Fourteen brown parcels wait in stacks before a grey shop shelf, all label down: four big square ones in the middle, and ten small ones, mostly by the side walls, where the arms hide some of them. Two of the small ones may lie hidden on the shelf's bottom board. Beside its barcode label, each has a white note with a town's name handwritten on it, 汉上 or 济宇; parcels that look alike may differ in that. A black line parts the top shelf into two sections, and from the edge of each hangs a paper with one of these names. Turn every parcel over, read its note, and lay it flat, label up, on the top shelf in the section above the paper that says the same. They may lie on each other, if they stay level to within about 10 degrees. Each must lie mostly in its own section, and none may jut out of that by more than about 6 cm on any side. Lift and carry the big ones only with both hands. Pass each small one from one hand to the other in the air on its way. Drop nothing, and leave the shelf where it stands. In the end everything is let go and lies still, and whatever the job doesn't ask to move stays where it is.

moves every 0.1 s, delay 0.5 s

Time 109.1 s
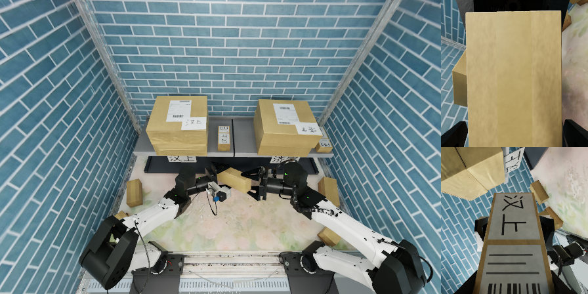C550 R518656337406522527509590457062 L510661346593509536508590457093

R500495520527508467490 L436532477460468494500
R495484528531508463490 L436536479458466493500
R495477539532510461490 L438542478458466492500
R496476545532510460490 L440543477459467491500
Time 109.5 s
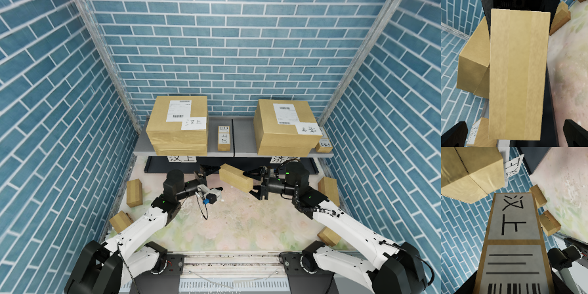C550 R521657339408525531511591459062 L497661342589512543513586451093

R498478551531511459490 L443541477460467490500
R498480555530512458490 L446533475464467489500
R498491560527512456490 L450526472467467489500
R498499564525513455490 L452524471470467489500
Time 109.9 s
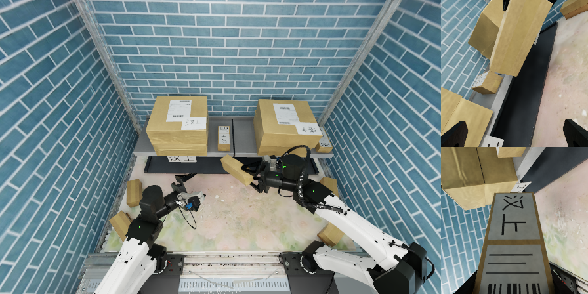C550 R519649345419537545533593483062 L477660335573517566537571441093

R499510566522514453490 L454525471470467489500
R499517566520515452490 L457525470471467489500
R498519560518515453490 L461524469472467488500
R498519554518515454490 L463524469473468488500
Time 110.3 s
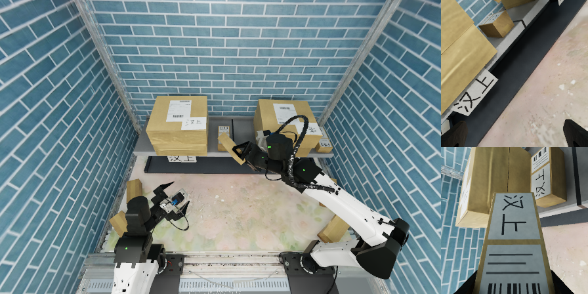C550 R513637361437544565562578507062 L457667330547534582565549442093

R496515538516513461490 L461524468473466487500
R494511525514511468490 L459523467474464486500
R498516511508508478490 L459521465475463485500
R501520503504505486490 L459520464476463484500
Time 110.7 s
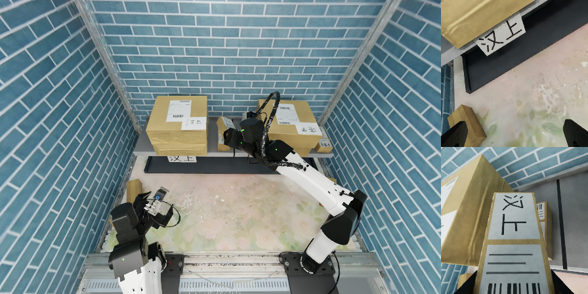C550 R508637383464547581589544513062 L439671323515551585588532466093

R506515500502504492490 L460518463477461483500
R507512500501504494490 L461517462478459482500
R506506500501503496490 L467517465480458482500
R505503500501503497490 L471516467481457482500
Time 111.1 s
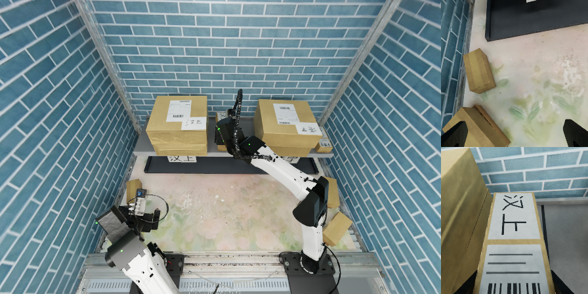C550 R502645395488544589599509509062 L423676315488569571598518499093

R505504499501503497490 L480515482486466484500
R505504499500503497490 L485513495490474487500
R504505499 L495520500493485490500
R502504498 L502526500495492492500
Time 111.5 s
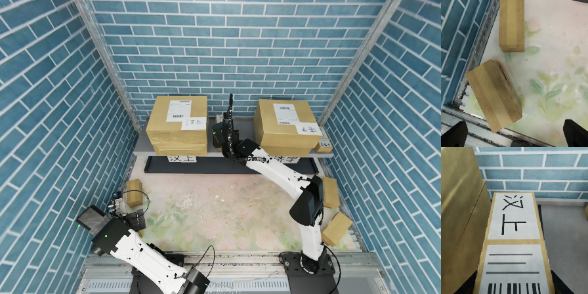C550 R502648396492543590600501508062 L408680306475585546593508536093

R502504498 L504521497496494494500
R501504499 L507516495497496495500
R501504499 L505507496498497496500
R501503499 L506507496498498496500
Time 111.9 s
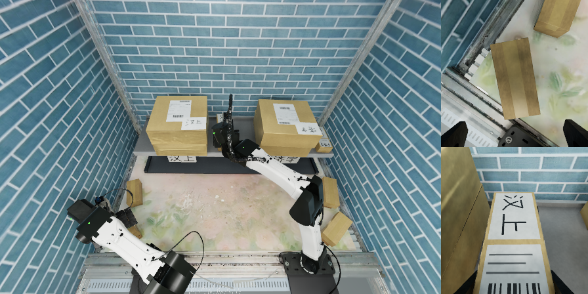C550 R503648396494542591600500506062 L401685302478594525579502561093

R501503499 L507507495498499495500
R501502499 L507507495497499495500
L507506495498499495500
L507505496498499496500
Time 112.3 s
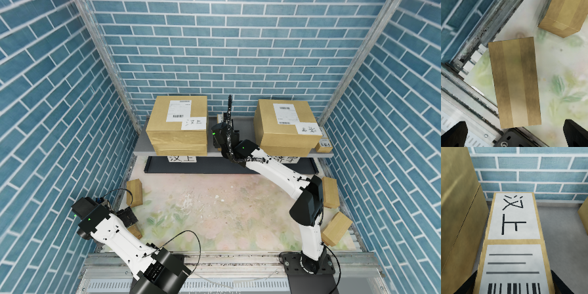C550 R503648396496542591600499505062 L400689303479595522576502564093

L506504496498499497500
L504502498
L502501499
hold
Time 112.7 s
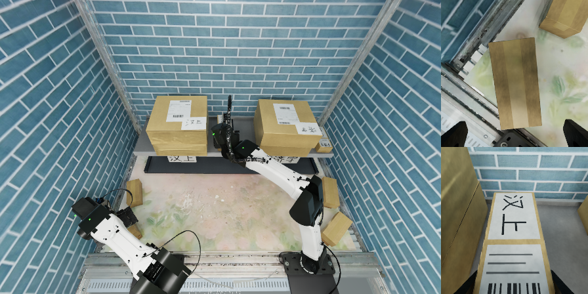C550 R503649396496542590600498505062 L400690303479595522576501565093

hold
hold
R500504501501500500490 L491507506503495503500
R500508501502501499490 L481515512505489507500
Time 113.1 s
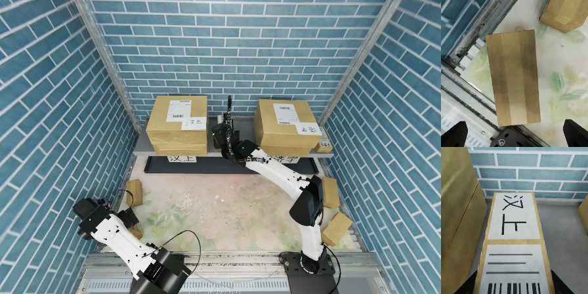C550 R504649396496543590600498505062 L402691302482596521575500566093

R500511501502501498490 L481529515505490506500
R500507501502501499490 L482537517504493505500
R500503500 L488535511502496502500
R501505499500500498490 L493529506500498500500
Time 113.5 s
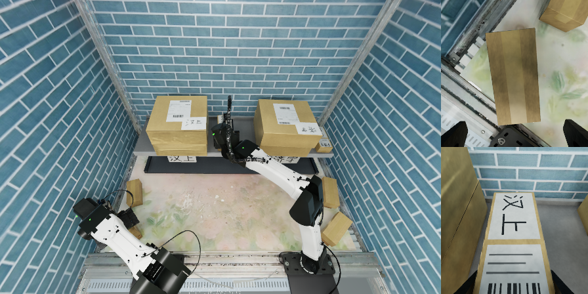C550 R504649396496543590600498505062 L402691302482596520575500566093

R501504498 L492514505
R501503498 L492503506502499504500
R501503498499499498518 L492498506503500504460
R501503498499499498518 L494498504502500504460
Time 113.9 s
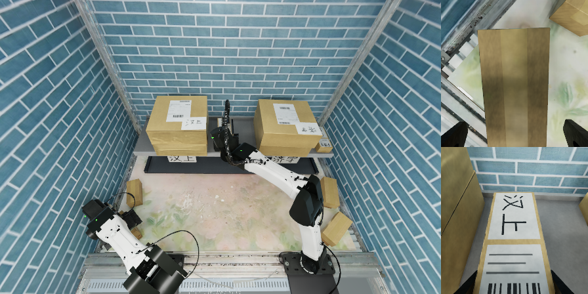C550 R503654396498543590600496504062 L401705304483597518570499572093

R501503498499499498516 L495499503502500503460
R501501498 L495499503502500503460
R501500498 L495499503501500503460
R501499498 L495499503501500502460
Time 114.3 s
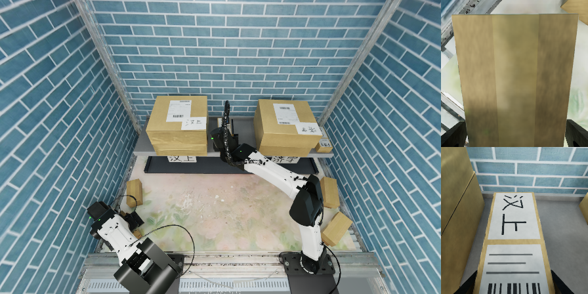C550 R503654396498542591600496504062 L401709304484597517569499572084

R501498498 L495499503
R500497499 L495499503
R501494488499500501500 L495499503
R503491477499501502500 L495499502
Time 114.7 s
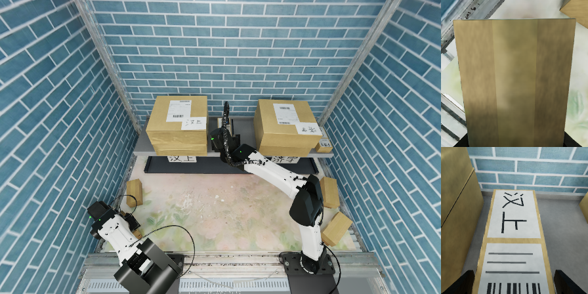C550 R504655396498543590600495504078 L400708304483597517569499572060

R495480462499496511500 L500487502501504500490
R487468454499493520500 L506476501500507498490
R490467452497487532514 L506468505506516505490
R495472452494482540514 L504463510512523513490
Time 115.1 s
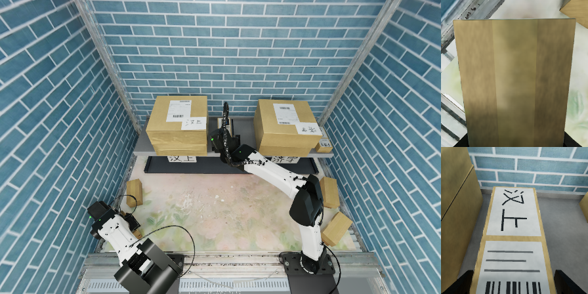C550 R504656395499544590600494505078 L400708304483597517569499572060

R506485451491480542507 L514468513516528518490
R507488451490479545500 L521473517517531520490
R511492452490479545500 L530478522517533520490
R513494450490478545500 L532476528518534521490
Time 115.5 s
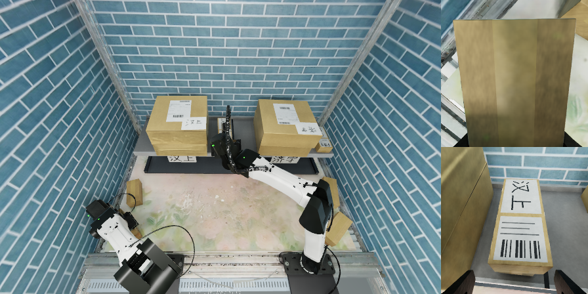C550 R502651383490545589599502511081 L398705306480596520571501570060

R514493448490477545500 L534472534520535523490
R515491446490476546500 L535470535520534523490
R517489445490475546500 L537467536522534524490
R519489443490474545500 L538463537523534525490
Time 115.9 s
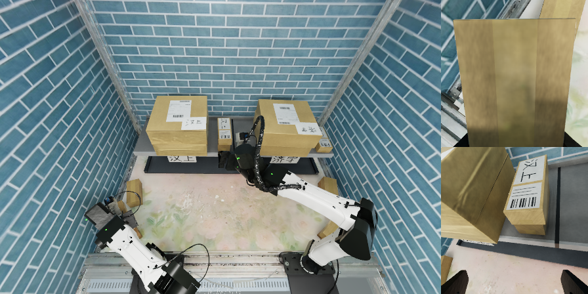C550 R508649364459544580590537525091 L399695309466585540584509553060

R523489445492475543500 L541460536524534525490
R528489447493476541500 L543457535526534526490
R528489465497483534500 L545453533528533527490
R526489480501490527500 L546450530530532527490
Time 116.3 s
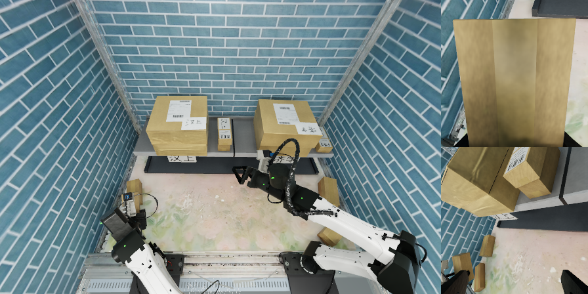C550 R519654347432532566563571531091 L409689318465566567594523526060

R504491494500493516500 L550446527532531527490
R486496502498493507500 L553442524535531527490
R482495503499494503500 L558440519537530527490
R489493503501497502500 L559440515539530527490
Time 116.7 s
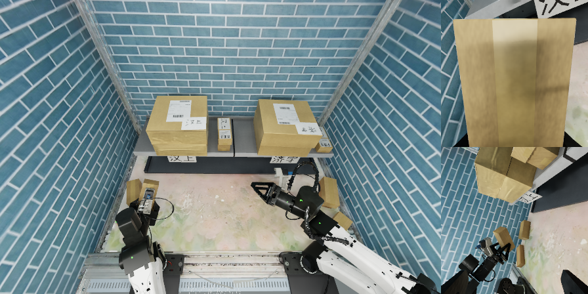C550 R531658332415507553526592528091 L423682329484542589591542497060

R496484503504499503500 L562443510539529526490
R499480502506500504500 L562443505541528525490
R498483503505500503500 L568445500542530524490
R498484503504500503500 L569446496543530523490
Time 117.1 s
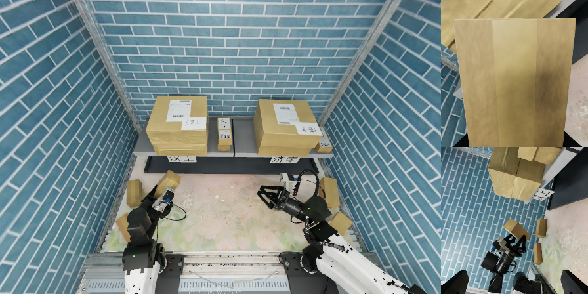C550 R532662330412499548511597523091 L443672339517515598571567478060

R498486503503500503500 L569452494544530522490
R499490502 L569454491544530521490
R500496501 L569454492545530518490
L570453493545531515490
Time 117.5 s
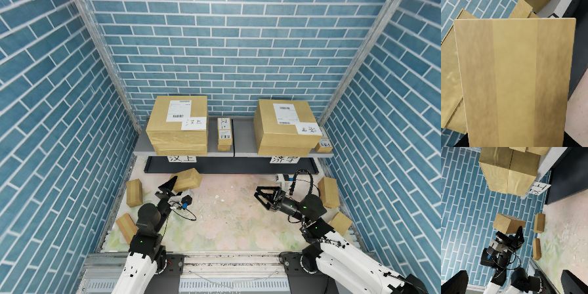C550 R532662330412498547511597523091 L460666343542500591549584477060

L565456494543529512490
L560465495538526510490
L546473497529520506490
L535480501520515504490
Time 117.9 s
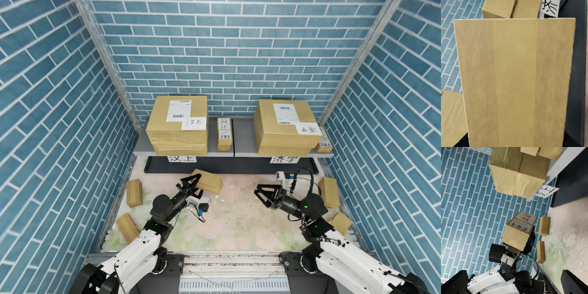C550 R532658331412494547508596526091 L482666345569495572520597487060

L520484499512509502490
L511485497509506500490
L506486495506504499490
L504488496505504499490
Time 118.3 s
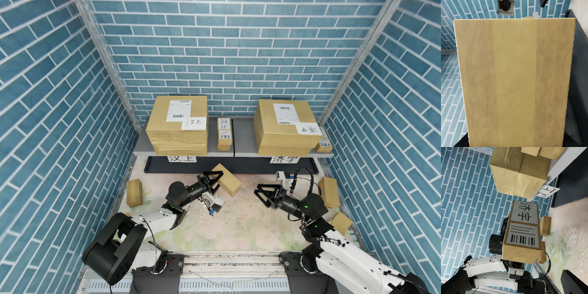C550 R532658331412494547508596526091 L503661346588488547506599513060

L504489497504503499490
L504489498504503499490
L503490498503502499490
L502493499
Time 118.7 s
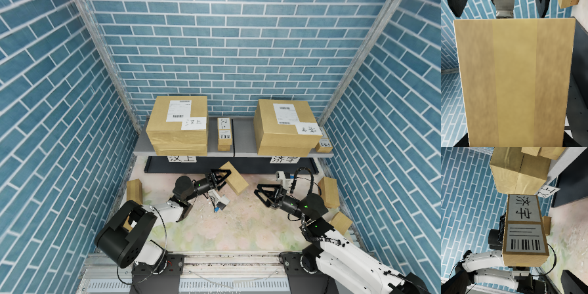C550 R532658331412494547508596526091 L509659347591486538505597523060

L501497499
L500498499
hold
hold
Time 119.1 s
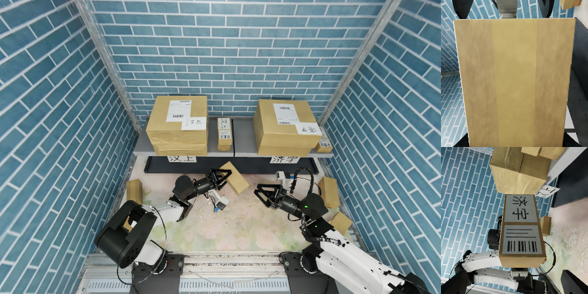C550 R532658331412494547508596526091 L509657347592485537506597525060

R493495507503504502500
R487488514506508505500
R474488517506507505500
R467490519505506504500
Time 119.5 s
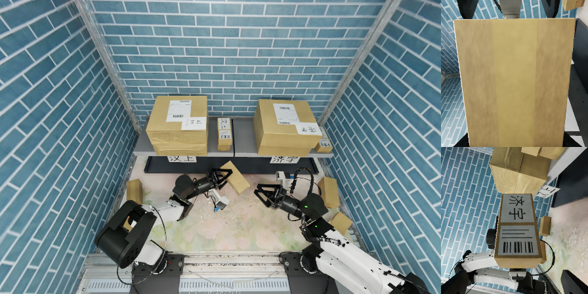C550 R532658331412494547508596526091 L510657346592485535506596526060

R469492516503503502500
R476490512504501502500
R488489508505502502500
R496491504505502502500
R500492501505501502500
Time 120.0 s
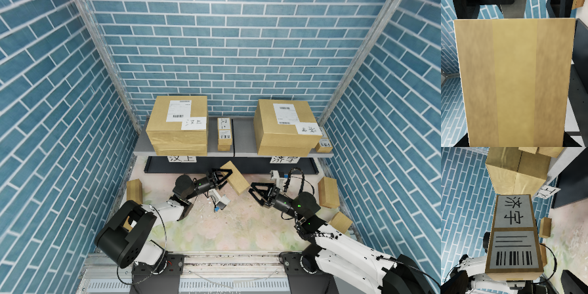C550 R525660333412495548508597524091 L510656346592485535506596526060

R501492500504501502500
R501493500504501502460
R501494500504501501460
R500495500503501501460
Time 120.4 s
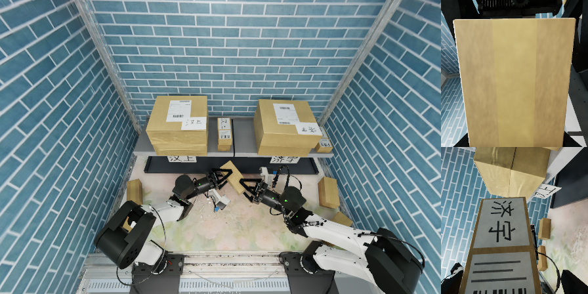C550 R517660337412497548509597523091 L510656346592484535506596526060

R501500500501501500460
R501500500501501500460
R501500500501501500460
hold
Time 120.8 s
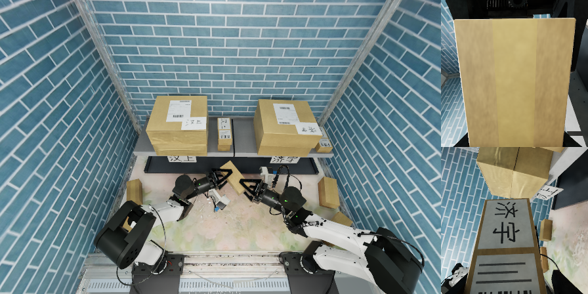C550 R516659337413495548508597524067 L510656346592485535506596526060

hold
hold
hold
L500499501500500500533
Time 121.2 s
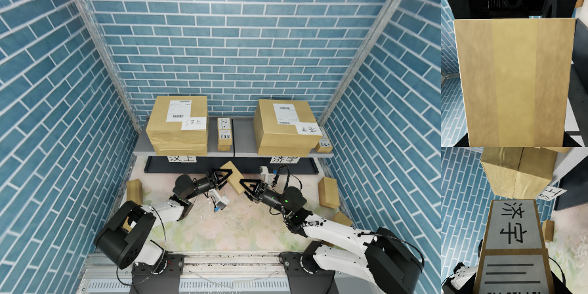C550 R516658337413494548507596525060 L510656346592485535506596526060

L500500501500500500533
L500500501500500500528
R500501498 L500503500
R499500497 L500504500
R499499497 L500505500
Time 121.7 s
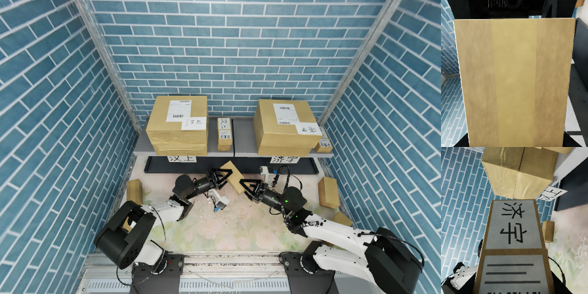C550 R516658337413494548508596526060 L510656346592485535506596527061

R499499498 L500505500
R499499498 L500505500
L500505500
L490508496495501501500
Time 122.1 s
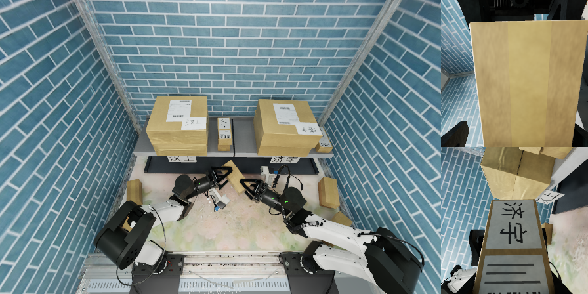C550 R517659338414494551509596526060 L510655346592483535507596527091

L479512492492501500500
R510514498498502494490 L463521490483496499500
R520527496497504488490 L451529491475490497500
R521521499501507480490 L446531492466484494500
R518512507506510473490 L444533494460479491500
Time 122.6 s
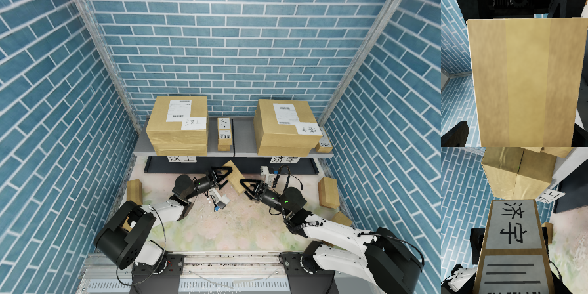C550 R517658337413494550508596526060 L510655346592483535507596527091

R516486517509510472490 L443533499457476488500
R519462525511511473490 L441537503456474486500
R526447530512512475490 L440542507455473484500
R532445531511512476490 L439546508455473483500
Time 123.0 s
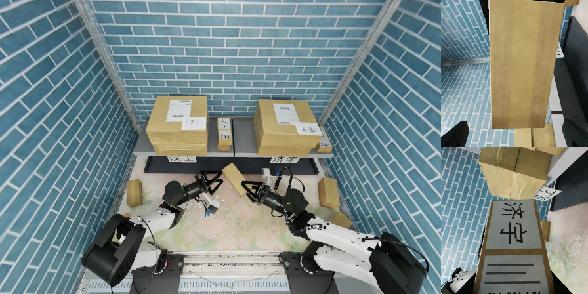C550 R519660336414497550512596526060 L498659343589487544507599515091

R536453531509512475490 L439547507457473482500
R537458531506512475490 L439548505458473480500
R540464532504512474490 L441545502460473479500
R543467533503512473490 L442539500464473479500
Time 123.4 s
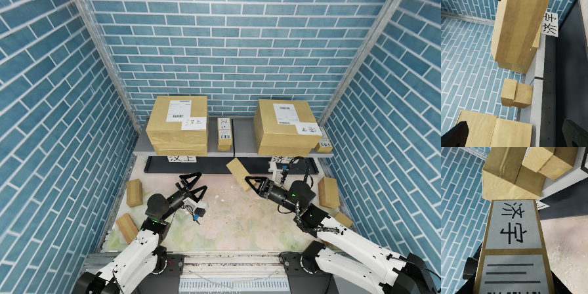C550 R524650340418507558532588535060 L479661341574491566521597490091

R550474536502513472490 L442530497467472479500
R554480539502513471490 L442527495469471479500
R559492541499514470490 L443526492470470479500
R562500542498514470490 L444528491471470479500
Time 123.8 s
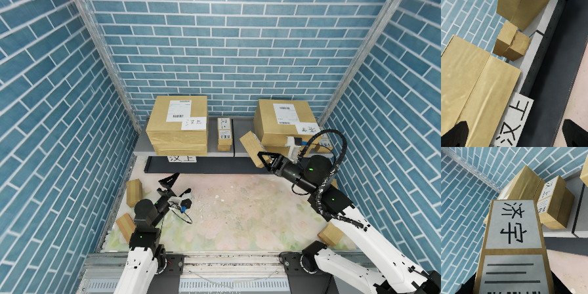C550 R535627351430510570552575541060 L458668343550505586544585470091

R565507542496515469490 L444530489470469478500
R568510541495516468490 L444529488471469478500
R571512540494519465490 L446527486471469478500
R574513539493521463490 L448526485472468478500
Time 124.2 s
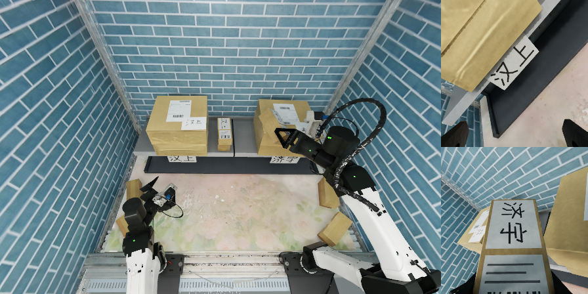C550 R552612366447519583574557535060 L438675343522525594569564467091

R555508530495518468490 L453526484472468478500
R536502523497515473490 L456526483472467478500
R517511508497509482490 L463524485473467478500
R509518499496505489490 L468523487474467478500
